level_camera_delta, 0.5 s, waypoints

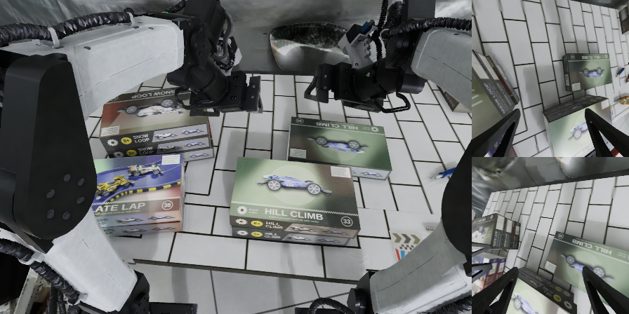R 185 382 476, -38 74 55, 92 35 17, 94. L -1 399 460, 42 84 35, 90 -34 -28, 94. Camera 558, -1 77 64, 100 1 0

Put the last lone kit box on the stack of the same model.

R624571469497511500500 L618554515508508498500
